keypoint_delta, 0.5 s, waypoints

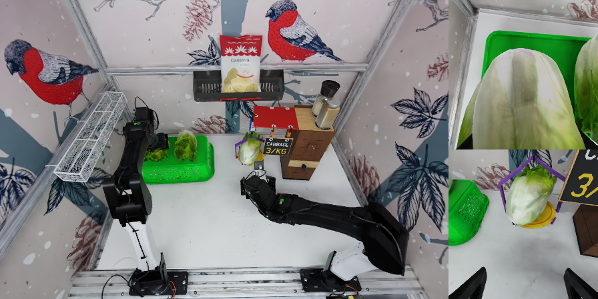R 117 716 464, -7 46 89, 100 -2 9, 86. L -309 689 622, -9 87 49, 99 1 15, 74. Camera 884, -1 75 66, 100 1 0

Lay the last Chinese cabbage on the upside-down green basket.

R504497497493496501502498504 L485506547474484513553486537
